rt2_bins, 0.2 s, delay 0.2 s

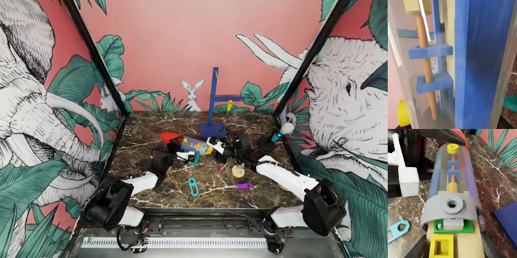R 308 -29 189, 39 76 -52, 92 -38 14, 56. L 368 120 172, 87 -46 -17, -20 -2 -98, 71. Camera -106 52 886, 62 0 -78, 0 -100 0

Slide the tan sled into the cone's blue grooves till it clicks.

0 129 129 129 130 129 128 43 128 128 127 129 128 128 173
